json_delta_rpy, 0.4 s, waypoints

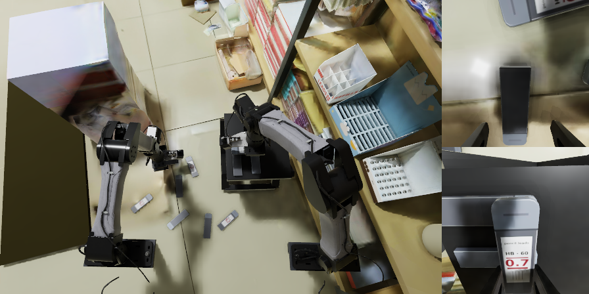R 351 -102 339, -3 -2 -100, 100 5 -3, 31. L 382 280 32, 1 -13 -99, -98 -17 1, 69. Camera 72 8 1158, 33 0 -94, 2 -100 0

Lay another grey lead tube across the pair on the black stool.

{"right": {"position": {"x": 3.7, "y": 0.2, "z": -15.4}, "rotation": {"roll": 0.6, "pitch": -1.0, "yaw": -0.1}, "grip": 0.00}, "left": {"position": {"x": 1.1, "y": 1.9, "z": -16.7}, "rotation": {"roll": 0.0, "pitch": -0.2, "yaw": -0.8}, "grip": 0.76}}
